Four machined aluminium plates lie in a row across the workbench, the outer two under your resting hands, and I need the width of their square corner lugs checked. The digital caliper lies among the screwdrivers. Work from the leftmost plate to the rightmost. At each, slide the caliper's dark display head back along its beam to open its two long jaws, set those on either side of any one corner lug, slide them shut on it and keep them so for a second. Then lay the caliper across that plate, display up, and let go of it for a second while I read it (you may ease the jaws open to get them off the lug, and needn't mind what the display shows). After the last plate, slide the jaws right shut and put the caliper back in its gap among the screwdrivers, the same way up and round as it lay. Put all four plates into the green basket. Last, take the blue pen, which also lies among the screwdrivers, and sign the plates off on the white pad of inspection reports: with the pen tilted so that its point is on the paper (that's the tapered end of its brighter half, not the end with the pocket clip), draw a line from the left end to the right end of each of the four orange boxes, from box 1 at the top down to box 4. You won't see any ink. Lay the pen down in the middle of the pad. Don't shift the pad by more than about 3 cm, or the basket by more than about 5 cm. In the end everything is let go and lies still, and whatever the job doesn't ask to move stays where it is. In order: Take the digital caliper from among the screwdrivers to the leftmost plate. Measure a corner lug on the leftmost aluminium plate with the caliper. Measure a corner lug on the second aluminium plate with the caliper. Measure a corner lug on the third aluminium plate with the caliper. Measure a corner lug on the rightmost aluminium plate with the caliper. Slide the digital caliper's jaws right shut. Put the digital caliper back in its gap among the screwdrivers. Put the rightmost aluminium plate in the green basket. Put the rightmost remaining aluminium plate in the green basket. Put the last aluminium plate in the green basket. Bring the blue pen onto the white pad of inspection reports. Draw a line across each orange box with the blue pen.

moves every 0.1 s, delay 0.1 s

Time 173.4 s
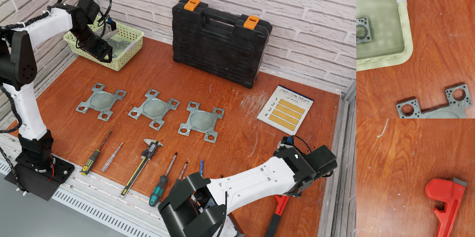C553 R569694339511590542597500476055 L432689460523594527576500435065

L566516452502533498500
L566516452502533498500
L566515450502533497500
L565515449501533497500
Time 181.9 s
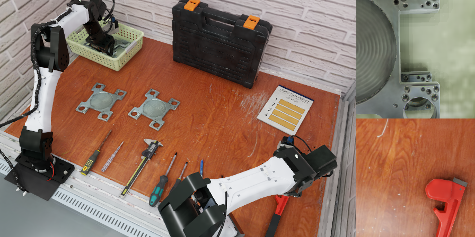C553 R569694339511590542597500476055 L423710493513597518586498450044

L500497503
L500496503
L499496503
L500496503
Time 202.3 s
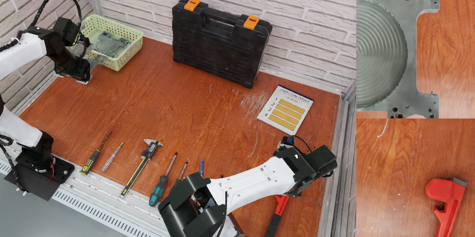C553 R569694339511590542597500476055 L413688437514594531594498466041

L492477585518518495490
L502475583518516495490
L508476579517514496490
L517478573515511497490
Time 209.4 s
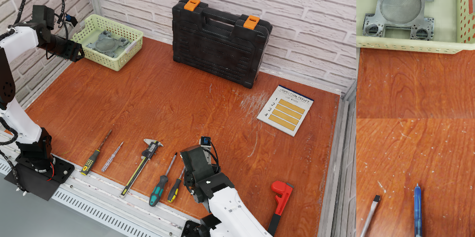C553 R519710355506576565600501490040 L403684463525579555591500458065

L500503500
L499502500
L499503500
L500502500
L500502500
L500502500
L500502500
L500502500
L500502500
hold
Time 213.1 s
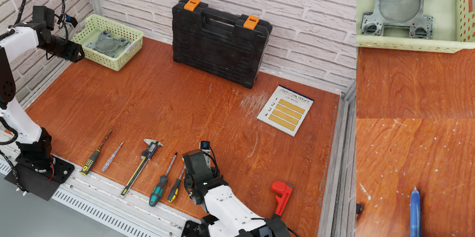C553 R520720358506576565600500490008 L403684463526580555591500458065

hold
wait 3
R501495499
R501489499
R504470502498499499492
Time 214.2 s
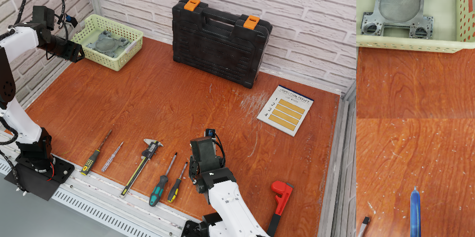C553 R525706362507575565600499490008 L403684463526580555591500458065

R527493515480472489492
R526492520482468488492
R527487525485467488492
R532482529486466486492
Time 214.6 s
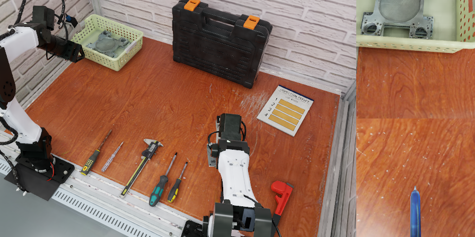C553 R538705367507588548599487508008 L403684463526580555591500458065

R537482532486466484492
R544485534486466481492
R549487535485466478492
R556489539486467475492
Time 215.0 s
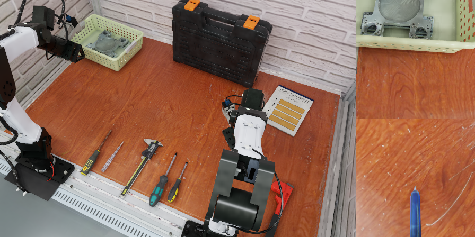C553 R552701379509592538589475538008 L403684463526580555591500458065

R562490544487468473492
R566492548490470472492
R567495551492472473492
R566497555495476475492
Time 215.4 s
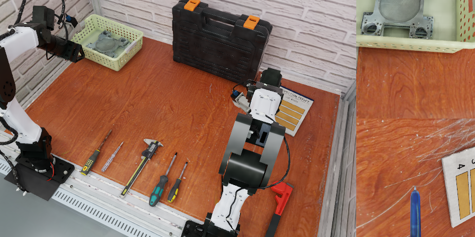C553 R571699395522592533566462564008 L403684463526580555591500458065

R566499561497478476492
R563500563499481478492
R561501564501483480492
R551505555502486483492
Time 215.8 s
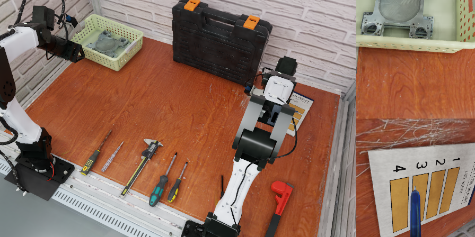C553 R591701414533587536542452577008 L403684463526580555591500458065

R542508547502489486492
R526511532501492491492
R516511523501495494492
R508505513501498497492
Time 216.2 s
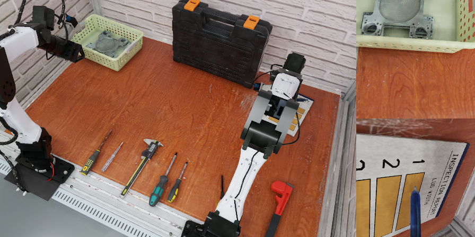C553 R603706427539582542528447580008 L403684463526580555591500458065

R506500510
R505496508
R505496508
R504499506
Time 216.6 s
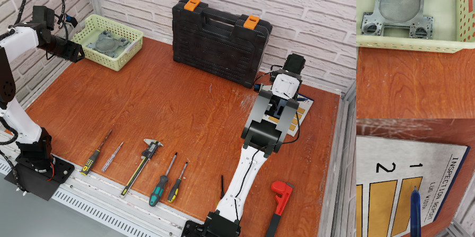C553 R604707428539582542526446580008 L403684463526580555591500458065

R504499506
R503500504
R502501502
hold
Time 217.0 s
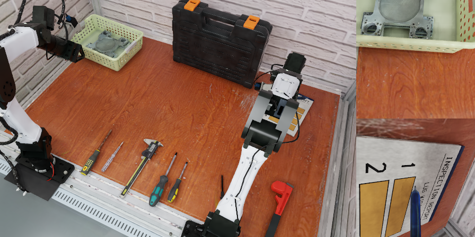C553 R604706430540581543525445580008 L403684463526580555591500458065

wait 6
R499503499
R499507499
R499511499
R499516498
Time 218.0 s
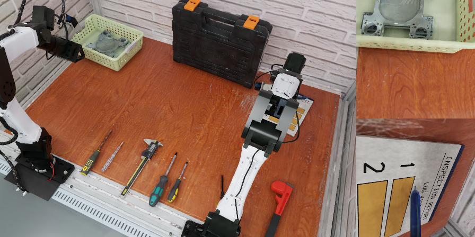C553 R605706430540581543525445579008 L403684463526580555591500458065

R499519497
R498522496
R498518496
R498513496
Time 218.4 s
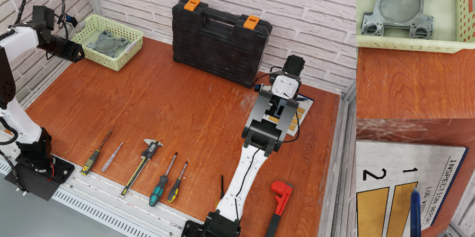C553 R605709430541580544525444579008 L403684463526580555591500458065

R503509493
R509508489
R516508483
R521508479
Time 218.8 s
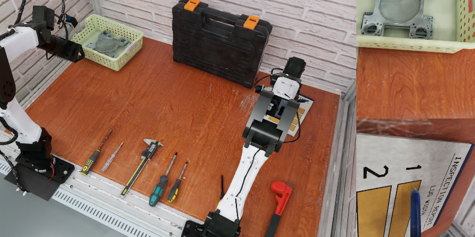C553 R607710429541580544526444579008 L403684463526580555591500458065

R521508477
R520508476497498501492
R518508475496498501492
R517508474496497502492
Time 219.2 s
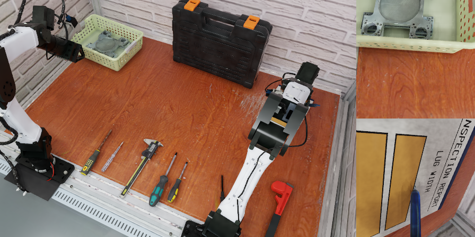C553 R616710425543579544527442577008 L403684463526580555591500458065

R517508474496497502492
R517508474497497502492
R513508477497497502492
R508508481497497503492
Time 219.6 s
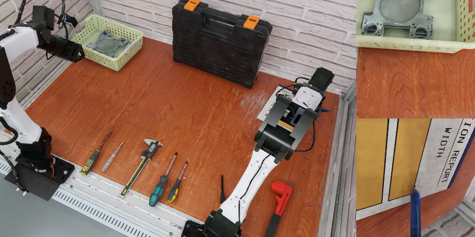C553 R625710418544579543527442577008 L403684463526580555591500458065

R500508487497497503492
R494508492497497503492
R491501494497497503492
R491495495497498503492
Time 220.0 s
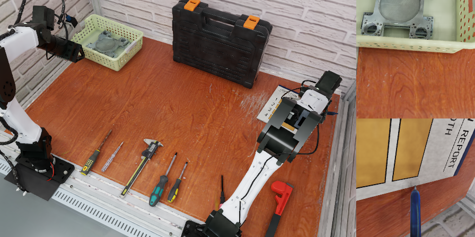C553 R628710416544579544526442577008 L403684463526580555591500458065

R480488498497498503492
R470482502497498503492
R452482509498498502492
R435483516
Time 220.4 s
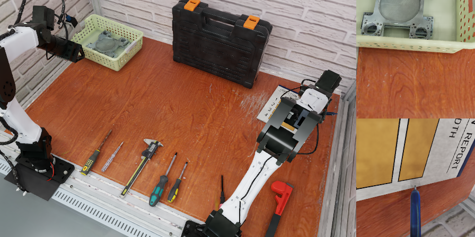C553 R626710416542580542527445579008 L403684463526580555591500458065

R429485519
R435487517
R458493508502502500492
R476498501502504500492
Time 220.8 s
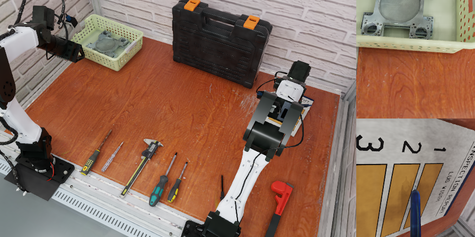C553 R604709423538582542523447582008 L403684463526580555591500458065

R492500497503504499492
R497502496502503499492
R497505495
R496509494
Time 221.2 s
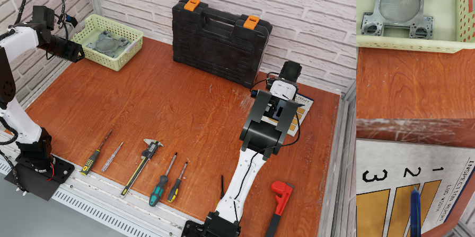C553 R601710424540581543525445580008 L403684463526580555591500458065

R495508493
R494508493
R499508488
R503508484498501502492
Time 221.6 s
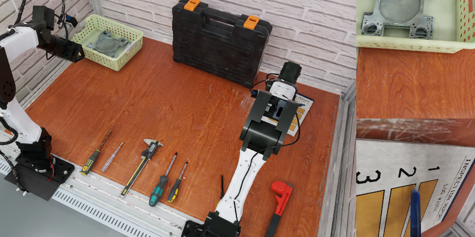C553 R602710425541579544524443579008 L403684463526580555591500458065

R511508479497501502492
R518508473497500502492
R522508468496500502492
R521508467496499501492
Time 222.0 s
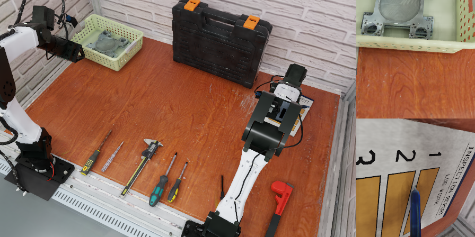C553 R607710423542579545526442577008 L403684463526580555591500458065

R519508467495499502492
R517508468494498502492
R517508469494498502492
R517508469494498502492
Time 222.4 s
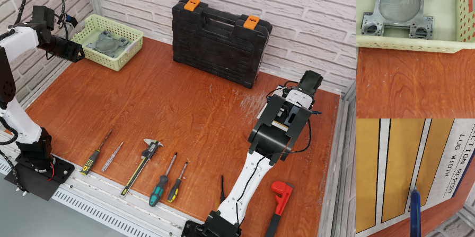C553 R616710417543578546526441576008 L403684463526580555591500458065

R512508472494498502492
R508508476495498502492
R501508482495498503492
R496508486495498503492
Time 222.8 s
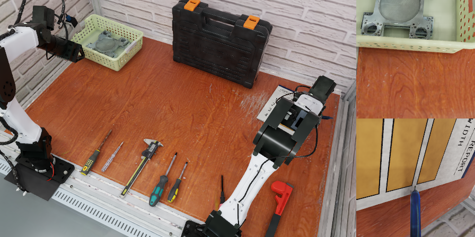C553 R623710411543578545526441577008 L403684463526580555591500458065

R492501489495498503492
R492494489495498503492
R481488493495498503492
R470482497496499503492
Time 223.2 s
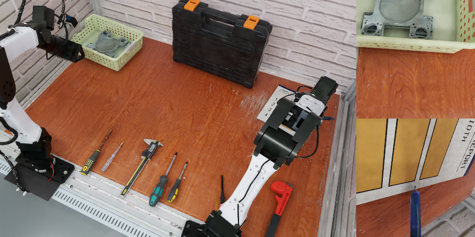C553 R623710410543579544526442578008 L403684463526580555591500458065

R451483505497499502492
R436485513
R432489516
R440493513
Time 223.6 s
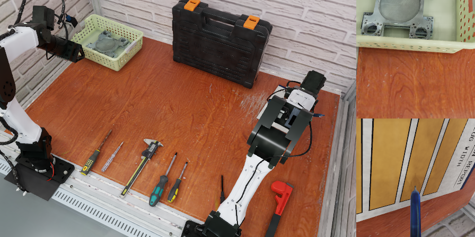C553 R611708413541581542525446580008 L403684463526580555591500458065

R461493505501503501492
R475491500502504500492
R488489496502504500492
R492488495502503499492
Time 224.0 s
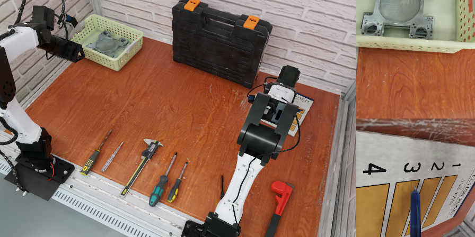C553 R598709417539582542525447581008 L403684463526580555591500458065

R494487496
R493488496
R493488497
R493488497
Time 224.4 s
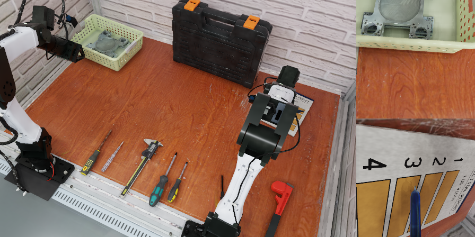C553 R598709416541582541527447580008 L403684463526580555591500458065

R494489499
R496494500
R498500499
R499504498
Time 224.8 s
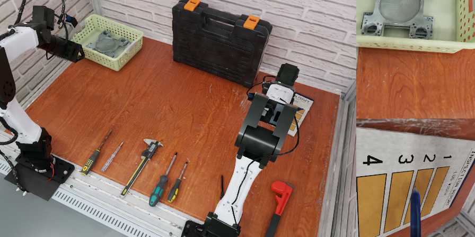C553 R596705416541580543526445579008 L403684463526580555591500458065

R499503499
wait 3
R500504501
R500508502
R499512502
R499517503
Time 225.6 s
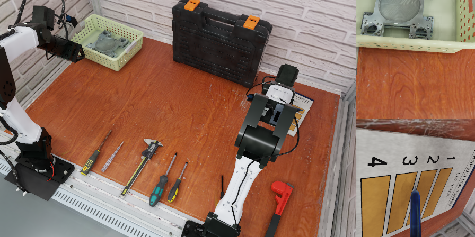C553 R596706416541581542526445579008 L403684463526580555591500458065

R498520503
R499520503
R500520503
R500518502
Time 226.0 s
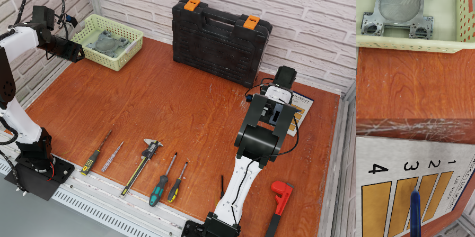C553 R595708416542580543526444579008 L403684463526580555591500458065

R506516497
R510515493
R518515487
R524514483
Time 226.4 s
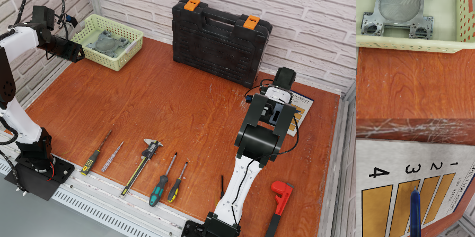C553 R596709416542580543526444579008 L403684463526580555591500458065

R529512481
R529510481499497501492
R526508484499496501492
R524508484499496501492
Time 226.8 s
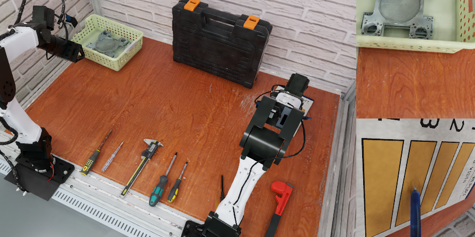C553 R605710410543580541528445579008 L403684463526580555591500458065

R524508483499496501492
R524508482499496501492
R520508485499496501492
R516508488499496501492
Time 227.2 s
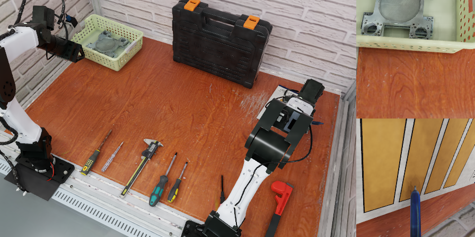C553 R613710404543580541528445579008 L403684463526580555591500458065

R508508495499496501492
R503508499500496501492
R502508500500497502492
R501508500500497502492
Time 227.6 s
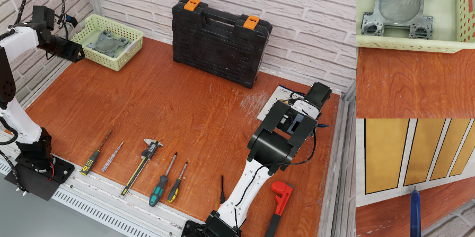C553 R616710402543580542526445579008 L403684463526580555591500458065

R502509500
R502509499
R502508499
R501508500
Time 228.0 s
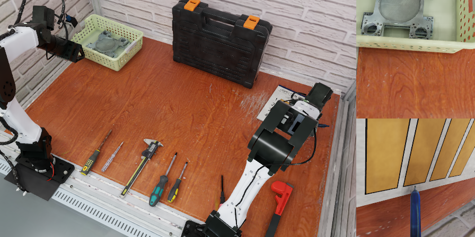C553 R616710402542580543525444579008 L403684463526580555591500458065

R500507500
R499507499
R499507499
R498507498
